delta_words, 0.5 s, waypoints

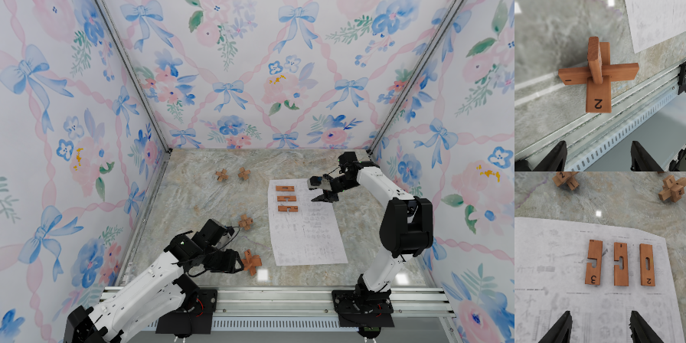R 235 744 485, -69 72 9, -5 -16 99, 49. L -72 779 211, 57 82 -2, 81 -56 -18, 54. Camera 879, 0 78 63, 100 -1 0

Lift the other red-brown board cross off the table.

R open 1 L right 34 down 48 away 9 tipaway 1 ccw 3 tipright 3 open 1
